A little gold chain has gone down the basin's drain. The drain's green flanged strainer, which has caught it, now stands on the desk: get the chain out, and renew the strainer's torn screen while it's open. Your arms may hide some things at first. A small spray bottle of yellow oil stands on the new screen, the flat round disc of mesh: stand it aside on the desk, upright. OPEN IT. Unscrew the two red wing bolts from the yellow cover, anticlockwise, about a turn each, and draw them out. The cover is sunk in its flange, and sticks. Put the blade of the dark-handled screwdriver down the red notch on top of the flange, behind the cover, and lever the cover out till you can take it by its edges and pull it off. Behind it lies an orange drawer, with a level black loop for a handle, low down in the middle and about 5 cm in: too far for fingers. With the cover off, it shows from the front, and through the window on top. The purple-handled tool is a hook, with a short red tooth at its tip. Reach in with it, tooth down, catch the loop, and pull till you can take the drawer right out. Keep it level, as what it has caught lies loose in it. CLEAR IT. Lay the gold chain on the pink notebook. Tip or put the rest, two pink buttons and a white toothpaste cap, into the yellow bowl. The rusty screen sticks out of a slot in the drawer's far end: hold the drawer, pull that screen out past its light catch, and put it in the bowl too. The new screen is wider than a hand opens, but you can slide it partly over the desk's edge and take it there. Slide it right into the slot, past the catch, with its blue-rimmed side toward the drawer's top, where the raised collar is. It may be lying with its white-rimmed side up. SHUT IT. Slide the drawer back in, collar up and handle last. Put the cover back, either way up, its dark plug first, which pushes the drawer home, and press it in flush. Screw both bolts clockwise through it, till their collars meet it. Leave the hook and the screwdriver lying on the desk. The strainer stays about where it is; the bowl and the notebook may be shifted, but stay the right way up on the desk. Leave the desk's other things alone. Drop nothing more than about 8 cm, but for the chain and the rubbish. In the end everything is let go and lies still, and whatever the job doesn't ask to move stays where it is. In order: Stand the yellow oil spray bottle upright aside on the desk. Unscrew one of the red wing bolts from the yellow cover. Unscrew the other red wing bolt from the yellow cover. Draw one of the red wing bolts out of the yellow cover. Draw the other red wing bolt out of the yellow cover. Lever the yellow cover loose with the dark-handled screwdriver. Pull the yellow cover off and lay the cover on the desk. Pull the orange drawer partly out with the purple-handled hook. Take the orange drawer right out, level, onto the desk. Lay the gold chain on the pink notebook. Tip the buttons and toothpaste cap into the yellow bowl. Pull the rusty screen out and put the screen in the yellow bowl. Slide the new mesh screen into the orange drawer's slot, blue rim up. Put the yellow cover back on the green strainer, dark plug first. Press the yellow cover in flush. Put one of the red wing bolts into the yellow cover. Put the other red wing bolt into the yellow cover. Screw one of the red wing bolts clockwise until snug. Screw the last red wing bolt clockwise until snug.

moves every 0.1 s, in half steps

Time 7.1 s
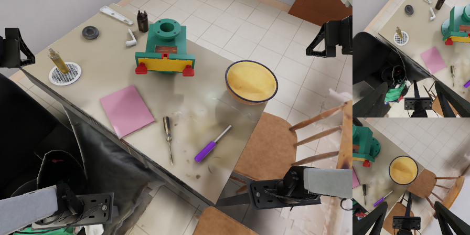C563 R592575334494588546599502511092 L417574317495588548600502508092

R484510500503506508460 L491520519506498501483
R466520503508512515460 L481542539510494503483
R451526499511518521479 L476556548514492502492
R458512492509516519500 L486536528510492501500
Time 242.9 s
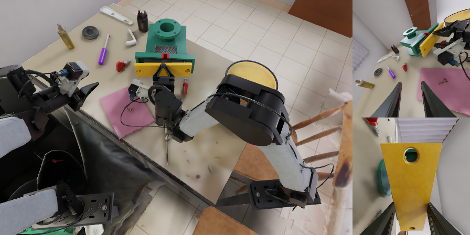C563 R493623360494497600502400497060 L442612338553531579568540439039

R496528501497498494490
R496528501497498494490
R496528501497498494490
R498528500497498494490
R500524500497498494490
R500514500
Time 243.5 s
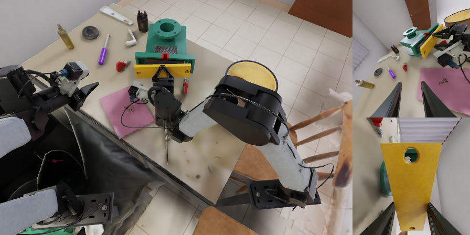C563 R492625360493497600501400497060 L442612338553531579568540439039

R500512500
R500512498
R502512498
R502512500
R502512500
R500512498
R502512498
R502510500
R502510500
R500510500
R500510500
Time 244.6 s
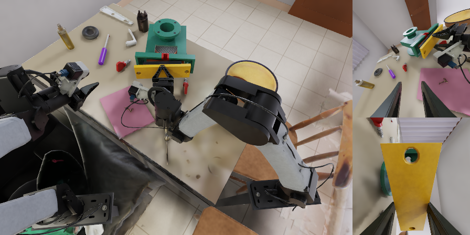C563 R492625360493497600501400497060 L442612338553531579568540439039

R502508498
R502508500
R502508500
R502508500
R502508498
R502508500
R502508500
R502508500
R502508498
R502508498
R502512498
R502516498
R502514498
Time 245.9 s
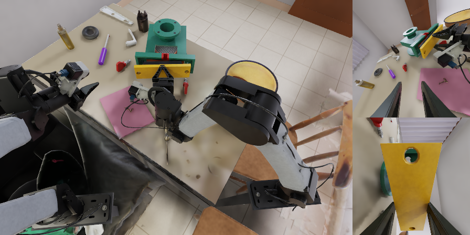C563 R492625360492497600501400497060 L442612338553531579568540439039

R502514498
R502514498
R502514498
R502514498
R502514498
R502514500
R502514498
R502514498
R502514498
R502514498
R502516498
R502514500
R502514498
R502514498
R502514498
R502514498
R502514498
R502514500
R502514500
R500514500
R502514500
R502514500
R500514500
R500514500
R500514500
R502514500
R500514500
R500514500
R500514500
R502514500
R502514500
R500514500
R502514500
R502514500
R500514500
R500514500
R500514500
R502514500
R502514500
R500514500
R500516500
R502514500
R500514500
R502516500
R500516500
R500516500
R500514500
R500514500
R500514500
R500514500
R502516500
R500514500
R502514500
R500514500
R500514500
R500514500
R502514500
R500514500
R500514500
R500516500
R500514500
R500514500
R500514500
R500514500
R500514500
R500514500
R500514500
R500514500
R500514500
R500514500
R500514500
R500514500
R500514500
R500514500
R500514500
R500514500
R500514500
R500514500
R500514500
R500514500
R500514500
R500514500
R500516500
R500516500
R500516500
R500516500
R500516500
R500516500
R500516500
R500516500
R500516498
R500516500
R500516500
R500516500
R500516500
R500516500
R500516500
R500516500
R500516500
R500516500
R500516500
R500516500
R493516491
R488516486497496496490
R483516480497496496490
R483516480497496496490
R481514480497496496490
R478514475498494498490
R474514471498492498490
R469514468498492498490
R469514466498492498490
R469514466498492498490
R469514466498492498490
R469514466498492498490
R469514468498492498490
R471514468498492498490
R471514468498492498490
R471514468498492498490
R471514468498492498490
R471514468498492498490
R471514468498492498490
R471514468498492498490
R471514468498492498490
R471514468498492498490
R471514468498492498490
R471514468497492496490
R471514468498492498490
R471514468498492498490
R471514468498492498490
R471514468498492498490
R500500500500500500490
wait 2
R495502495
R496496488
R498490482497498496490
R494488471493498495490
R491484461489498495490
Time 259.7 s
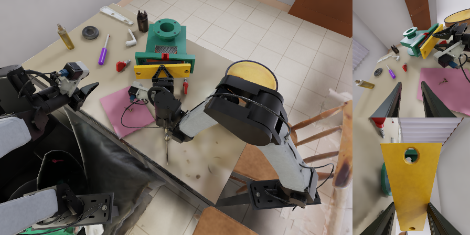C563 R492625359492499600499400499060 L442612338553531579568540439039

R487488453490498499490
R480490446492498503490
R475492453497496508490
R468462470507498519490
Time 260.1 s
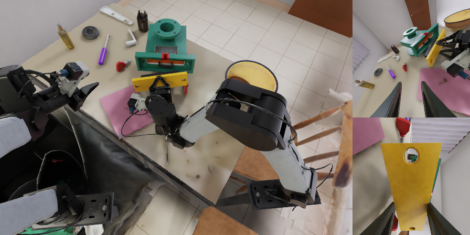C563 R490633353487509599491401508060 L442612338553531579568540439039

R475450483509502519490
R480446489510502517490
R481434491511504519490
R481434493511504519490
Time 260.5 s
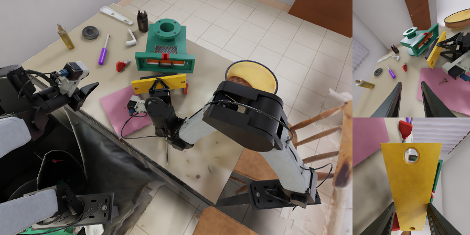C563 R489635352487510599491401509060 L442612338553531579568540439039

R481436493511504519490
R481434493511504519490
R486432502513504520490
R498438514513504522490
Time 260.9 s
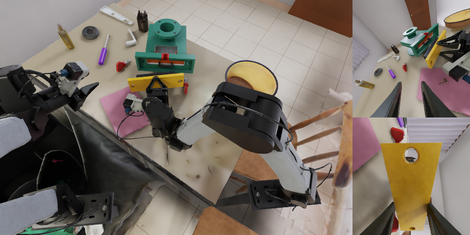C563 R486630352486505599499400505060 L442612338553531579568540439039

R505456522508504513490
R507478519502504502490
R509488521
R509492523499504496490
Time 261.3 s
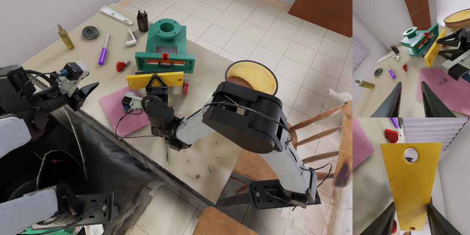C563 R486629352486504599501400504060 L442612338553531579568540439039

R510494527499504496490
R509494523
R509490519
R506492515
